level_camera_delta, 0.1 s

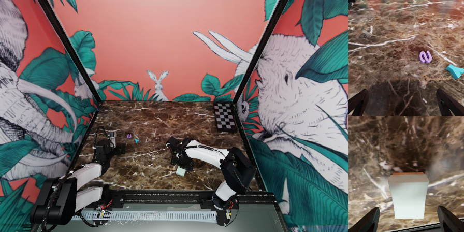R 54 824 299, 0 100 -1, 95 -1 -32, 77. L -358 818 440, -3 57 82, 100 5 1, 96. Camera 874, 1 77 64, 100 -1 0

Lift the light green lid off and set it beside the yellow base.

R501514501501498500499
